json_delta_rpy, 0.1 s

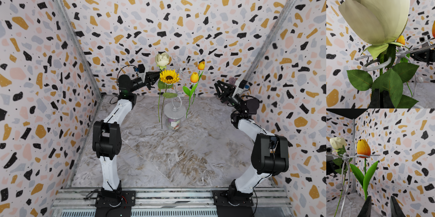R 463 -227 398, 64 68 37, 72 -69 2, 28. L 505 83 426, 33 -90 29, -88 -40 -24, 4. Camera -124 88 885, 65 -3 -76, -1 -100 3

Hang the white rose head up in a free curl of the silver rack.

{"right": {"grip": 0.29}, "left": {"position": {"x": -0.4, "y": 0.0, "z": 0.7}, "rotation": {"roll": -0.1, "pitch": -0.1, "yaw": -0.1}, "grip": 0.01}}
